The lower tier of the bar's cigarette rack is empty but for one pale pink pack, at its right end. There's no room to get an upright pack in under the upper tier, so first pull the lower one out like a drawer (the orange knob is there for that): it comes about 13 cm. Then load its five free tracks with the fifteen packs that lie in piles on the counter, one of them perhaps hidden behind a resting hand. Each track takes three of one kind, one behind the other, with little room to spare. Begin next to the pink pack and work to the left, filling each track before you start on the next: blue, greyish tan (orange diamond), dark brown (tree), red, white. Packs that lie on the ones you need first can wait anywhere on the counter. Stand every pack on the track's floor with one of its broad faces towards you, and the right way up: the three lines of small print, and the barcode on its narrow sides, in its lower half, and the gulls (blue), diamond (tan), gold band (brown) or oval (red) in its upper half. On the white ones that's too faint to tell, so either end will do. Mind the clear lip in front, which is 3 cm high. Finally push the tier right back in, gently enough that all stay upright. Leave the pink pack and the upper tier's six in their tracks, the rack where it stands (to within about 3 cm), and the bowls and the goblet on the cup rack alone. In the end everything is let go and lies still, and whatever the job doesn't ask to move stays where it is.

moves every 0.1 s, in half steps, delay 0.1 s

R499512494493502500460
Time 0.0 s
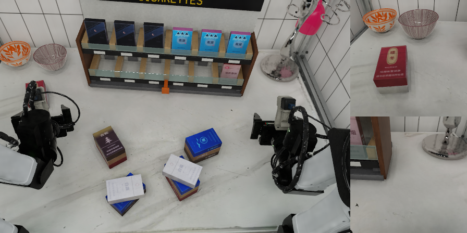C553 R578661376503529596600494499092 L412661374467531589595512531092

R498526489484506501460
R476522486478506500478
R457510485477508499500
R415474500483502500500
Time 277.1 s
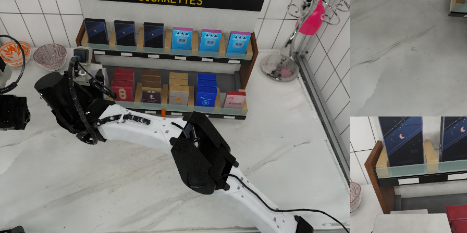C553 R449635391503517598600508495049 L410631345497588547600502502071

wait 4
R497502501
R498504499
R497516501497500498490
R496528502496500495490
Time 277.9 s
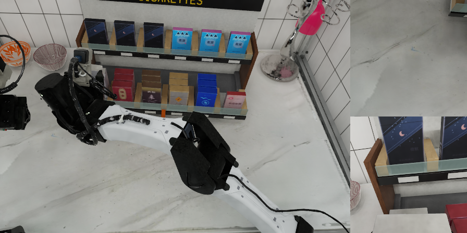C553 R449636391503518598600507495049 L410631345497588547600502502071

R496540502496500492490
R494542501497500493490
R494538501496500495490
R494534501498500496490
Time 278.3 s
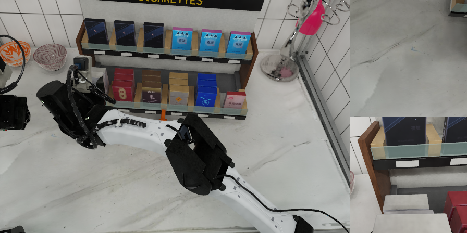C553 R449643391504520598600502495049 L410631345497588547600502502071

R497534505498500496490
R498532506498500496490
R500518507
R500508507
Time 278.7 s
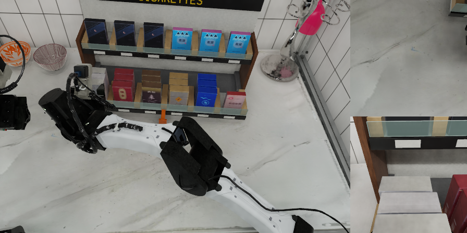C553 R449651392505522597600498495049 L410631345497588547600502502071

R500500507
R500498507
R499500504
hold
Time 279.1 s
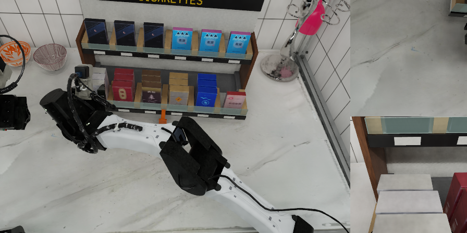C553 R449651392505522597600498495049 L410631345497588547600502502071

hold
hold
hold
hold
hold
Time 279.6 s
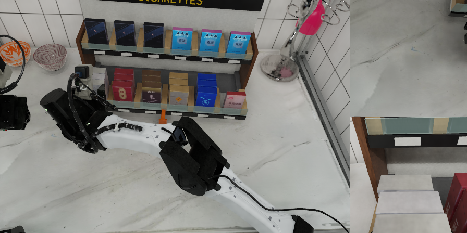C553 R449651392505522598600498495049 L410631345497588547600502502071

hold
R499498502498500499528
R500498500498500499528
R500498500498500499519
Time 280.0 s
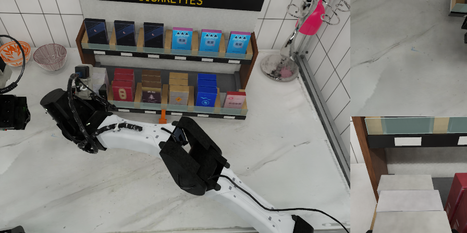C553 R449652393505522598600498495065 L410631345497588547600502502071

R501494498
R499494497
R498492499
R498492499
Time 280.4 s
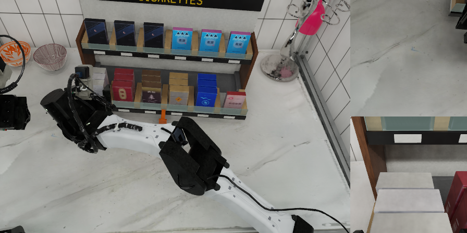C553 R449652393505522597600497496075 L410631345497588547600502502071

R498492499
R500494500
R500490500502500504500
R500462500504498508500
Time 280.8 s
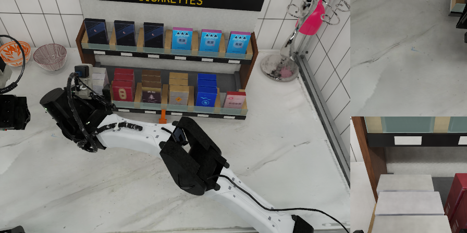C553 R449652393505522597600497495075 L410631345497588547600502502071

R499432497509498511500
R507386490513494514500
R515340481516490516500
R540316460513488516500
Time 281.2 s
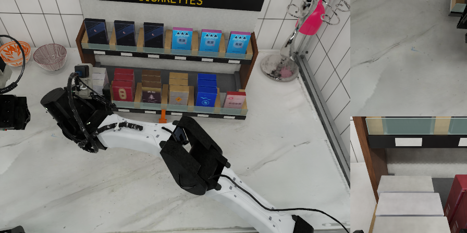C553 R449651393504522597600497496075 L410631345497588547600502502071

R559308443511488520500
R579360421502488518500
R584416407496488517500
R590484404492486512500
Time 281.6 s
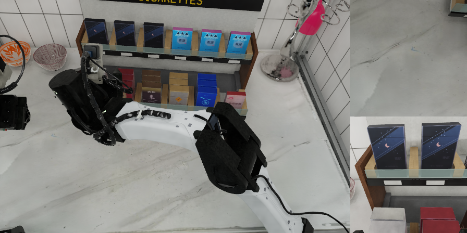C553 R460628384498520598600501501075 L410631345497588547600502502071

R595524412493486510500
R610562428492490509500
R619574444493492510500
R612594465488502511500
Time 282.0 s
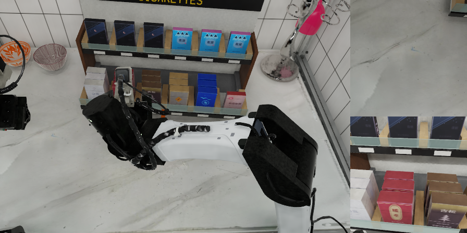C553 R479637371494528596600498507075 L410631345497588547600502502071

R601610484483510510500
R569610516482514512500
R549612534480516511500
R529600546485512507500
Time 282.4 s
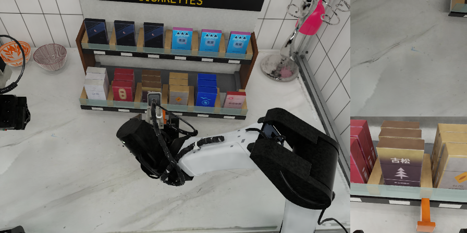C553 R494655369499538593600497502075 L410631345497588547600502502071

R520590548491510503500
R507552539497506505500
R498520530502504508500
R493496517503500509500
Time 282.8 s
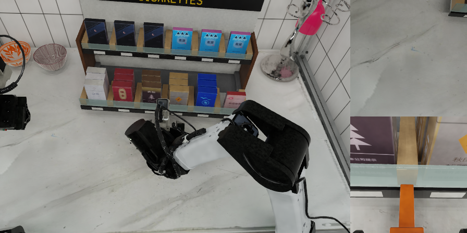C553 R500671375506545589600494496075 L410631345497588547600502502071

R493490510504500508500
R494492505504500505500
R495492504
R496494502
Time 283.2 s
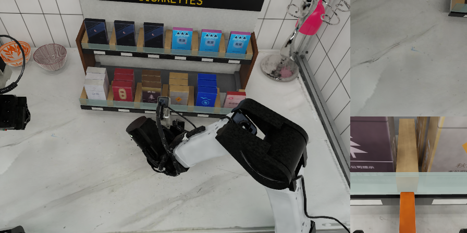C553 R499671377506545589600496495075 L410631345497588547600502502071

R497496501
R499496502
hold
hold
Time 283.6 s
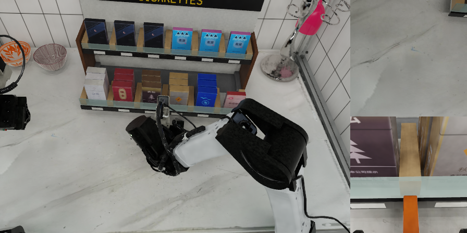C553 R499670377505544590600498495075 L410631345497588547600502502071

hold
hold
R503502499
R504502498
R504502498
R504502498
R504502498
hold
R503502499
R503502499
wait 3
R503502499500500500460
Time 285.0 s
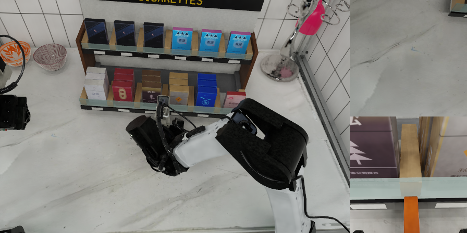C553 R499670377505544590600498495075 L410631345497588547600502502071

R501500498500500500460
R500500500500500500460
R499498502502500501479
R499496502502500501487
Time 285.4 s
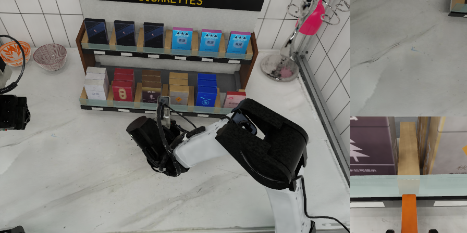C553 R499671377505544590600498496026 L410631345497588547600502502071

R502496501500502500492
R502498501500500500492
R502498501501500498492
R501498503
R499498504
R498496513
R496496519501498498490
R494496533
R494496547
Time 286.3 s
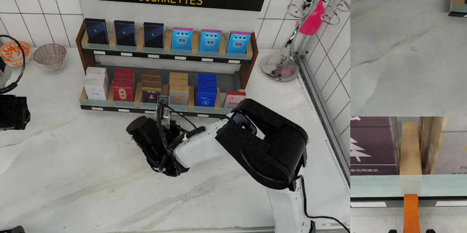C553 R499671378504544590600499496024 L410631345497588547600502502071

R495496560
R496498565
R495498567
R497498568
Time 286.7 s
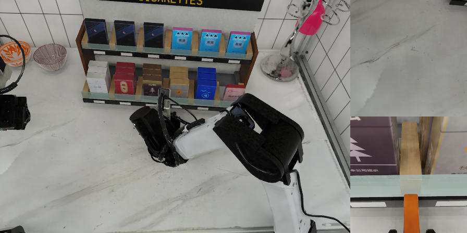C553 R499671385504544590600498496024 L410631345497588547600502502071

R497498568
R496498565
R496498565
R497498564
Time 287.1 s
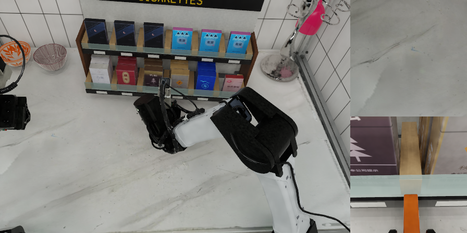C553 R500671395505544590600498496024 L409631345497588547600502502071

R497498561
R497498557
R499498548
R498496542500498500490
